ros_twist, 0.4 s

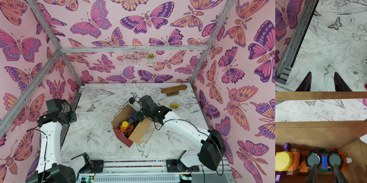R 281 -5 214, 41 58 -70, 83 -56 2, 29. L 244 402 216, 46 16 -87, 35 -94 1, 40. Camera -107 -27 906, 63 0 -77, -1 -100 -1

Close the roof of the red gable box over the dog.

right_twist: {linear: {x: -0.029, y: -0.044, z: 0.116}, angular: {x: 0.01, y: 0.00, z: 0.00}}
right_gripper: {position: 0.030}
left_twist: {linear: {x: 0.000, y: 0.000, z: 0.000}, angular: {x: 0.00, y: 0.00, z: 0.00}}
left_gripper: {position: 0.040}
